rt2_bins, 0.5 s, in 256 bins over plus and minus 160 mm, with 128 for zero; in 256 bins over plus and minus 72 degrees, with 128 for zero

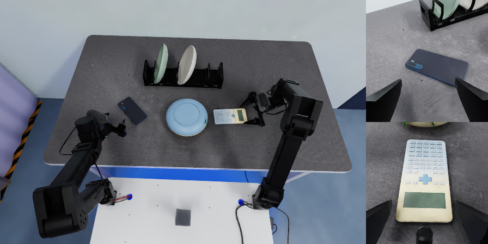R 397 -281 22, -6 74 -68, 100 9 0, 91. L 318 308 94, 83 -23 -50, -32 -94 -11, 75. Camera -99 11 882, 46 0 -89, 3 -100 1

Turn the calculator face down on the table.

0 128 131 122 128 128 128 8 128 128 128 128 128 128 50
